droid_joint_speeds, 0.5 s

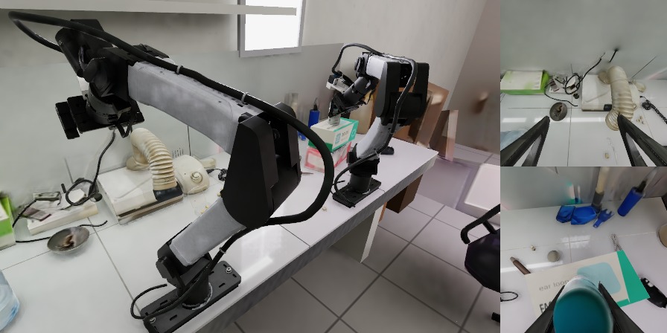R joints -47 55 54 -58 -22 -33, 206 -435 200, 61 -10 -79, -13 -99 2, 41. L joints 18 51 65 -50 16 9, 270 348 313, 84 -3 -55, -1 -100 3, 92. Camera -350 476 519, 66 -58 -48, -65 -76 2

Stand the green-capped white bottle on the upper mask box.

[-0.01, 0.00, 0.00, -0.01, -0.01, -0.01, 0.63, 0.00, 0.00, 0.00, 0.00, 0.00, 0.00, 0.00]
